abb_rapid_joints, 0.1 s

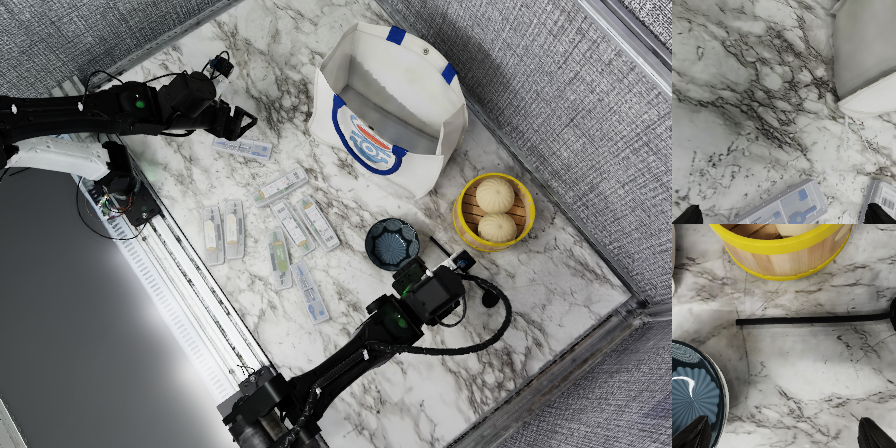R joints 2 89 58 -22 -8 1, 399 -273 114, 59 15 -79, 10 -99 -11, 75. L joints -16 59 34 -23 -9 -39, 287 248 115, 68 -3 -73, 30 -90 32, 83. Camera 146 -298 1167, 15 21 -97, 81 -59 0
T_ROB_R: MoveAbsJ [1.9,89.0,57.5,-21.7,-8.1,0.6], vmax, fine, tool0;
T_ROB_R: g_MoveTo 74.8;
T_ROB_L: MoveAbsJ [-16.5,59.0,33.9,-23.2,-9.4,-38.9], vmax, fine, tool0;
T_ROB_L: g_MoveTo 83.2;

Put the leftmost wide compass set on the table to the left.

T_ROB_R: MoveAbsJ [2.5,95.7,70.7,-41.5,-11.0,2.4], vmax, fine, tool0;
T_ROB_R: g_MoveTo 62.6;
T_ROB_L: MoveAbsJ [-23.4,59.1,40.5,-42.4,-10.3,-57.9], vmax, fine, tool0;
T_ROB_L: g_MoveTo 72.7;
